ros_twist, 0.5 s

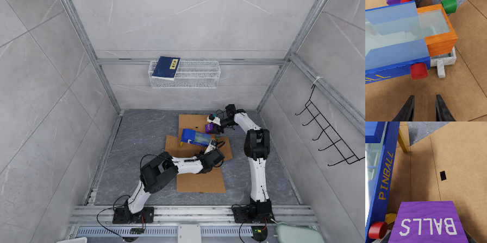R 498 -130 69, 6 77 -64, 100 -9 -3, 57. L 325 -92 48, 74 -15 -66, -37 -91 -20, 26. Camera -114 64 889, 64 -1 -77, 0 -100 1

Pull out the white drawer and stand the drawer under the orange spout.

right_twist: {linear: {x: 0.000, y: 0.000, z: 0.000}, angular: {x: 0.00, y: 0.01, z: 0.00}}
right_gripper: {position: 0.047}
left_twist: {linear: {x: 0.002, y: 0.000, z: 0.006}, angular: {x: 0.00, y: 0.00, z: -0.01}}
left_gripper: {position: 0.026}
